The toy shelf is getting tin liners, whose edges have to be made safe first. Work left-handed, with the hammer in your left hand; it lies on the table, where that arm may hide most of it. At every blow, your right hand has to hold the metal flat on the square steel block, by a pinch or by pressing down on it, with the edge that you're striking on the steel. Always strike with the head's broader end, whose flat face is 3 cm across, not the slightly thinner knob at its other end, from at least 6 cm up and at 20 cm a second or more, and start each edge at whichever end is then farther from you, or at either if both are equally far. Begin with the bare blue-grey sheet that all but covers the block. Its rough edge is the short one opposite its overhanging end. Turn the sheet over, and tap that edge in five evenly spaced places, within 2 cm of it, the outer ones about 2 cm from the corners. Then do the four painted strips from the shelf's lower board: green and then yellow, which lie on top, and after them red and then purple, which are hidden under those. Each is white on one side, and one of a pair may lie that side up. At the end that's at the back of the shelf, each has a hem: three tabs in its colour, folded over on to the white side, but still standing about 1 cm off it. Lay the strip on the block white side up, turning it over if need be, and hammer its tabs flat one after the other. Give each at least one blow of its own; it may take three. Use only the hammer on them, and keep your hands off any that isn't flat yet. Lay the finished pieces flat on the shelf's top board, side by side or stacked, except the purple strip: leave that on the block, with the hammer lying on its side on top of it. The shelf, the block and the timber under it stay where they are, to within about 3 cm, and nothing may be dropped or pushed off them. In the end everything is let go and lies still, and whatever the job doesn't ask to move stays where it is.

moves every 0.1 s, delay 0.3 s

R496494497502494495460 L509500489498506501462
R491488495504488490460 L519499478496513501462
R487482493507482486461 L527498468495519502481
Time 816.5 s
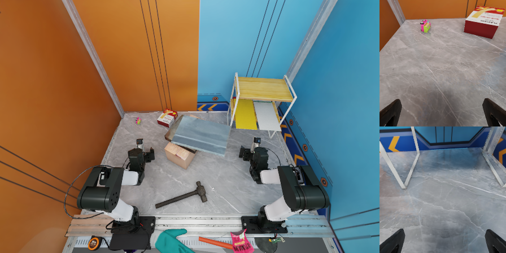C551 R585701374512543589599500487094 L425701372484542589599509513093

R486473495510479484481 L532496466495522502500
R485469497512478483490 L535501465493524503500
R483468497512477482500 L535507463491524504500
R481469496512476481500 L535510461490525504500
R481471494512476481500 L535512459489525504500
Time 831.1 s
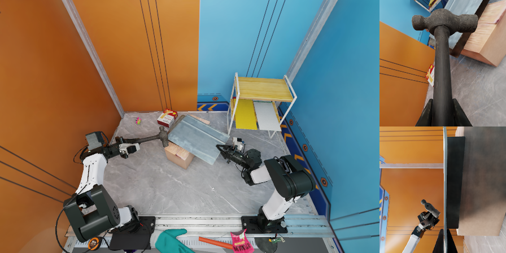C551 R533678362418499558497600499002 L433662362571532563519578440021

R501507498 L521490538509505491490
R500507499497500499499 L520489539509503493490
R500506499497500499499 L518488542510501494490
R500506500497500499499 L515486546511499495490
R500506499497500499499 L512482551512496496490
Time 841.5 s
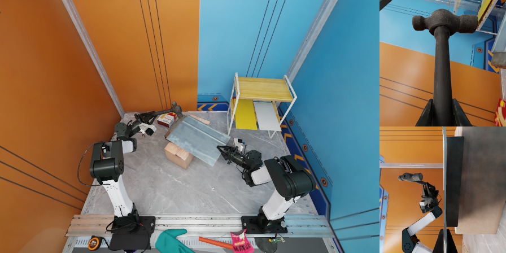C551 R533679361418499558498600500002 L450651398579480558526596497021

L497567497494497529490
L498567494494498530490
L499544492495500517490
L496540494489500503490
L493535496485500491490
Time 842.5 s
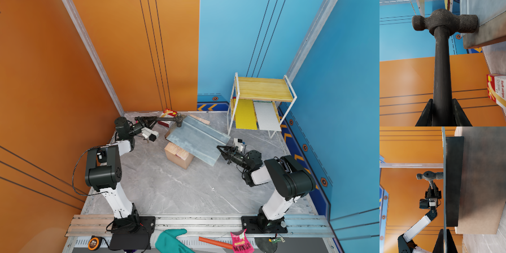C551 R533679361418499558498600499002 L449662398578502563496600503021

L494456463505500483490
L500461474507502490490
L503478485505503495490
L502496491500503497490
L501506494497502497490
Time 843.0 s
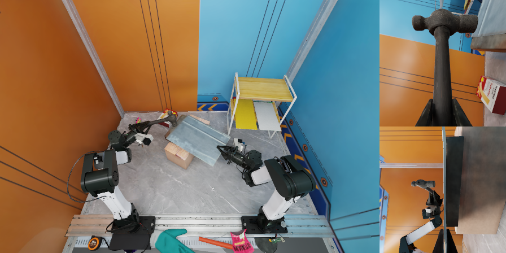C551 R533679361418499558498600499002 L442657387571488569521598495021

L500507496496501498490
L499507497497500498490
L499506499497500499490
L498504500
L499502500
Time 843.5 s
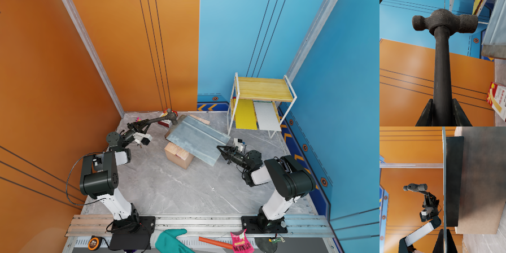C551 R533679361418499558498600499002 L443653385573484567523597499021

L499502500
hold
hold
hold
hold
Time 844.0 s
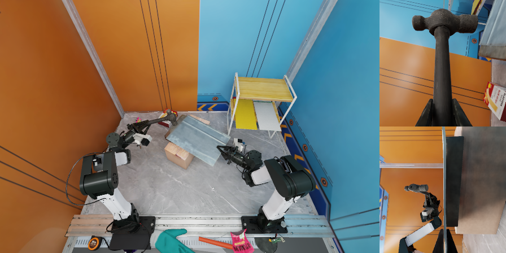C551 R533679361418499558498600499002 L443654384572484567524597497021

L500485500501501492490
L500470499502502484490
L500486499502501494490
L500506501503499507490
L499526502504498519490
L500542503501498525490
L499551502498498529490
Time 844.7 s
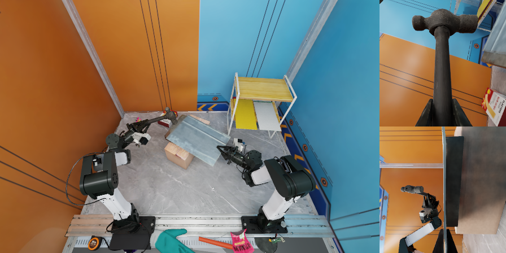C551 R533679361418499558498600499002 L443651383573481566531595494021

L500555500497499530490
L502556497497500531490
L503557496497502532490
L503541496496503518490
L499536498490502503490
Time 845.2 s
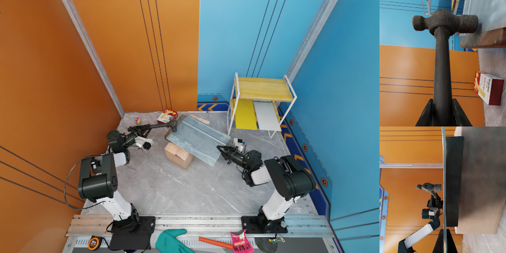C551 R533679361418499558498600499002 L442663385572500569504600497021

L496529499487501491490
L496517499488502484490
L494502491491501480490
L493485482495501478490
L492468475501501477490
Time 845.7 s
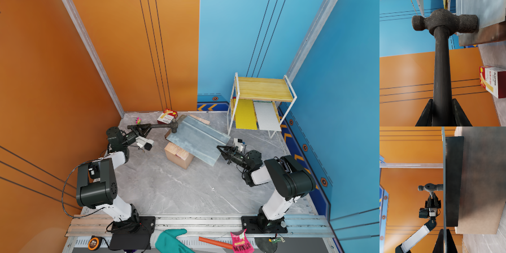C551 R533679361418499558498600499002 L443661384572503569493600503021

L494453471506502477490
L497443468509502478490
L496438467511500479490
L499465475509500494490
L499494485507499509490
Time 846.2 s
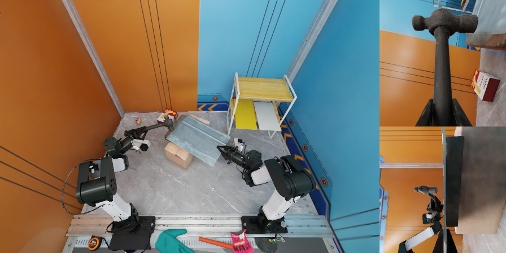C551 R533679361418499558498600499002 L438660379566491574522597492021

L499523494503499520490
L500545499497499525490
L501558501493499528490
L501562501492499529490
L502563499492500530490
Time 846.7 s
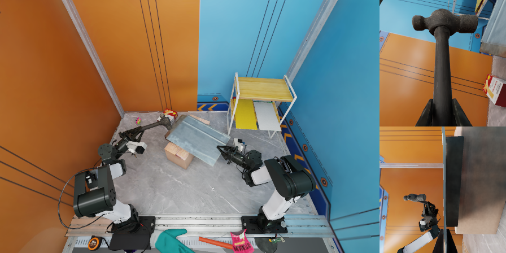C551 R533679361418499558498600499002 L437652372566485574522597500021

L502563498492501531490
L504540497495503518490
L501536498491502505490
L498529499489501494490
L498518499490502489490
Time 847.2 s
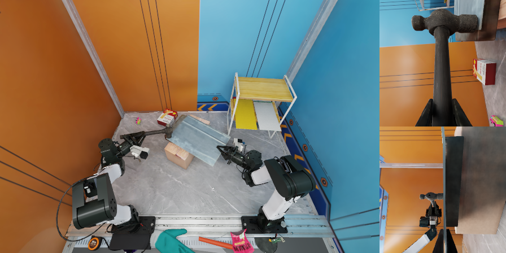C551 R533679361418499558498600499002 L437661372565503576491600503021

L497506511492503485490
L498491524496506483490
L498476534501507482490
L499459539506508483490
L501454538510508488490
